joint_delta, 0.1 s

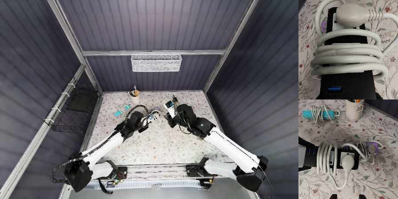R joints 41 69 70 -38 3 1, 277 -68 291, 62 50 -60, 63 -78 0, 23. L joints -39 74 54 -23 -1 29, 293 73 185, 58 -44 -68, -80 -48 -37, 49. Camera -86 49 912, 63 -1 -78, -2 -100 -1

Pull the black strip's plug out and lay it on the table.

R502499498512512513499 L508461516553501497458
